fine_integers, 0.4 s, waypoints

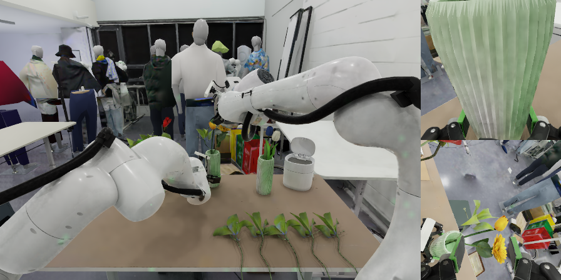R 705 -42 366, 70 47 -54, 71 -37 60, 64. L 743 -30 47, 75 -57 -35, -61 -80 0, 73. Camera -304 -32 606, 94 1 -33, 1 -100 -1
70468,-4181,36565,20601,17041,14563,6448,74293,-3033,4668,21924,-7359,15271,7254

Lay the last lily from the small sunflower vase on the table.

69694,-5726,33421,20112,17551,14668,6471,74191,-2957,4623,21931,-7429,15272,3263
